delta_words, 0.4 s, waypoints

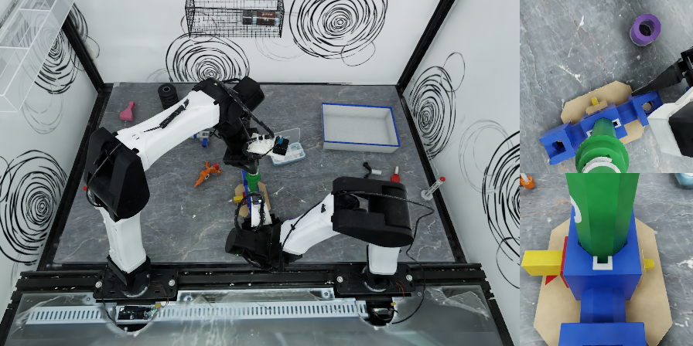R 12 830 378, -16 56 81, 98 1 19, 38. L 0 675 446, 36 93 -10, -23 -2 -97, 22. Camera 860, 2 85 53, 100 -3 0

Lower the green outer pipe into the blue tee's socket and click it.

R right 0 tipaway 1 close 12 L up 1 near 4 tipaway 1 cw 6 close 12
